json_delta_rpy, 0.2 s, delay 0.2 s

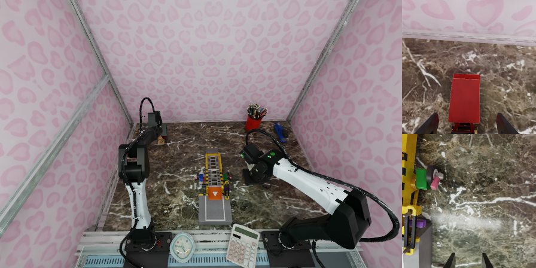R 219 -162 134, 15 5 -99, 10 -99 -3, 28. L 589 324 97, 70 6 -71, 8 -100 -1, 61. Camera -122 59 876, 65 1 -76, -1 -100 -2

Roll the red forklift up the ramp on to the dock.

{"right": {"position": {"x": 5.4, "y": -15.8, "z": 4.8}, "rotation": {"roll": 0.5, "pitch": -2.8, "yaw": 2.3}, "grip": 0.30}, "left": {"grip": 0.68}}
